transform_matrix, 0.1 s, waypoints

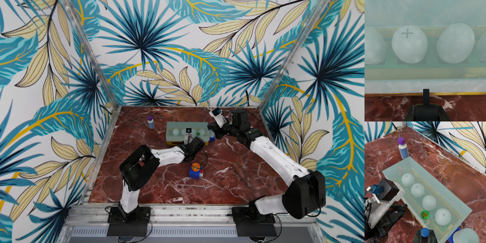R 376 -99 242, 56 63 -53, 74 -68 -3, 7. L 371 13 72, 76 0 -66, -1 -100 -1, 20. Camera -106 55 889, 62 -1 -78, 0 -100 1
right matrix: 0.379 0.735 0.562 0.376 0.374 -0.677 0.634 -0.099 0.847 -0.030 -0.531 0.242; gripper: 0.007
left matrix: 0.655 -0.009 0.755 0.371 -0.013 -1.000 -0.001 0.013 0.755 -0.010 -0.655 0.072; gripper: 0.020

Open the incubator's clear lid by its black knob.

right matrix: 0.567 0.760 0.319 0.313 0.664 -0.650 0.369 -0.166 0.487 0.003 -0.873 0.209; gripper: 0.003
left matrix: 0.650 -0.012 0.759 0.393 -0.010 -1.000 -0.007 0.013 0.759 -0.003 -0.651 0.137; gripper: 0.016
